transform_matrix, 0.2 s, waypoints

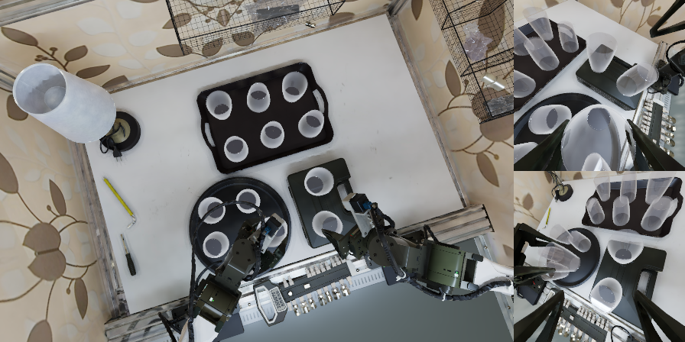R 160 -120 222, 53 44 -72, 35 -89 -29, 94. L 182 45 180, 30 -70 -65, -84 -52 16, 75. Camera 254 64 974, 11 -3 -99, -29 -96 0
right matrix: 0.773 0.349 0.530 0.160 0.097 -0.891 0.444 -0.120 0.627 -0.292 -0.723 0.222; gripper: 0.094
left matrix: 0.445 -0.842 0.304 0.182 -0.499 -0.515 -0.697 0.045 0.744 0.158 -0.649 0.180; gripper: 0.075

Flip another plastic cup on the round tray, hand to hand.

right matrix: 0.848 0.137 0.512 0.170 -0.347 -0.587 0.732 -0.080 0.401 -0.798 -0.450 0.253
left matrix: 0.769 -0.557 0.315 0.198 -0.006 -0.499 -0.867 0.042 0.640 0.664 -0.387 0.239; gripper: 0.033
